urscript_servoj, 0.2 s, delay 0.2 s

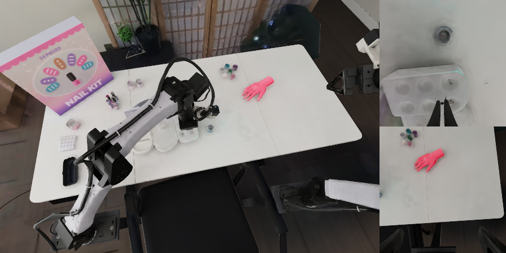R joints -14 76 100 -85 -6 -10, 269 -445 326, 49 0 -87, -2 -100 -1, 92. L joints -50 144 141 -77 6 40, 324 -10 91, 4 -18 -98, -100 0 -4, 3. Camera 14 39 724, 43 -6 -90, -14 -99 0
servoj([-0.2414, 1.3341, 1.7412, -1.4879, -0.1080, -0.1826]) # right
rq_move(0) # right
servoj([-0.8766, 2.5158, 2.4535, -1.3516, 0.0979, 0.6923]) # left
rq_move(246) # left

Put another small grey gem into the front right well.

servoj([-0.8851, 2.5613, 2.4409, -1.3418, 0.1172, 0.6805]) # left
rq_move(255) # left
